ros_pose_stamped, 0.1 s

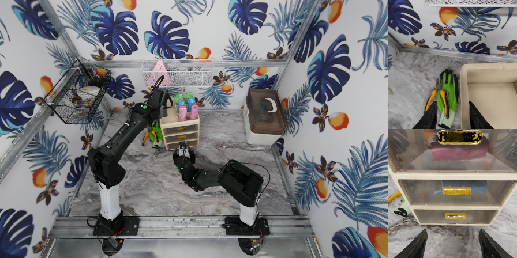R 353 3 119, 95 17 -26, 18 -98 0, 67. L 507 140 276, 76 21 -62, 20 -98 -9, 39. Camera -116 -58 886, 62 0 -78, 0 -100 0
right_pose: {position: {x: 0.3526, y: 0.0033, z: 0.1191}, orientation: {x: -0.790, y: -0.072, z: -0.606, w: 0.055}}
right_gripper: {position: 0.0671}
left_pose: {position: {x: 0.5069, y: 0.1399, z: 0.2759}, orientation: {x: -0.896, y: -0.072, z: -0.430, w: 0.085}}
left_gripper: {position: 0.0392}

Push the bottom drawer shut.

right_pose: {position: {x: 0.3464, y: -0.0028, z: 0.1278}, orientation: {x: -0.795, y: -0.073, z: -0.600, w: 0.047}}
right_gripper: {position: 0.0675}
left_pose: {position: {x: 0.4916, y: 0.1322, z: 0.3238}, orientation: {x: -0.883, y: -0.078, z: -0.460, w: 0.045}}
left_gripper: {position: 0.0396}
